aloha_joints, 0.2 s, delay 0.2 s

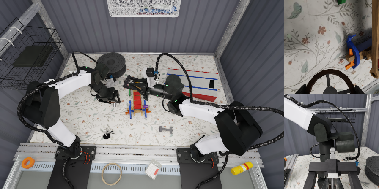R joints 38 77 35 48 -38 5, 245 16 268, 25 97 7, 97 -24 -4, 10. L joints -21 94 64 -54 25 -10, 260 130 83, -5 -42 -91, -21 -88 42, 62. Camera -189 -47 818, 56 3 -83, 3 -100 -1
[-0.369, 1.633, 1.124, -0.948, 0.430, -0.174, 0.67, 0.665, 1.348, 0.607, 0.832, -0.658, 0.095, 0.11]

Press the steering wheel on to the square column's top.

[-0.302, 1.763, 1.362, -1.019, 0.586, -0.376, 0.24, 0.703, 1.349, 0.585, 0.870, -0.519, 0.333, 0.00]
